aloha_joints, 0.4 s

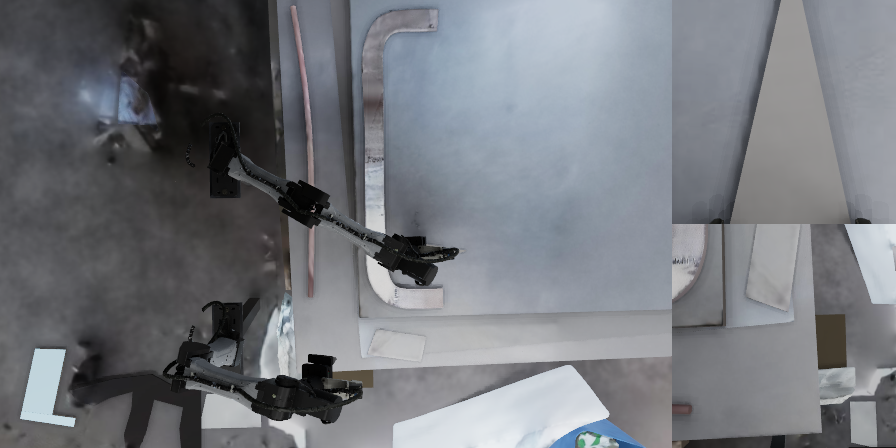R joints -14 78 99 -84 -7 -11, 279 -299 309, 48 0 -88, -2 -100 -1, 93. L joints -30 150 135 -48 -17 -30, 546 -16 33, 51 3 -86, 5 -100 -1, 53. Camera 240 68 2000, 3 0 -100, 100 -2 3
[-0.532, 2.624, 2.356, -0.844, -0.289, -0.515, 0.57, -0.239, 1.355, 1.727, -1.459, -0.116, -0.189, 1.00]

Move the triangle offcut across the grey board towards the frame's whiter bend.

[-0.532, 2.625, 2.358, -0.844, -0.289, -0.519, 0.99, -0.227, 1.357, 1.707, -1.409, -0.106, -0.165, 1.00]
